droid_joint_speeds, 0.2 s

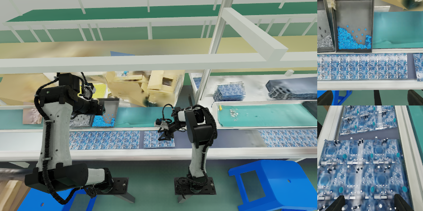R joints 9 111 59 -39 -52 -78, 282 -48 17, -15 77 -62, 98 3 -19, 62. L joints 12 77 99 -85 5 11, 272 271 294, 46 1 -89, -1 -100 -1, 94. Camera -129 -59 793, 65 2 -76, 0 -100 -2

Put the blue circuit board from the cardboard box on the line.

[0.01, -0.06, -0.15, 0.23, 0.02, 0.02, 0.45, 0.00, 0.00, 0.00, 0.00, 0.00, 0.00, 0.00]
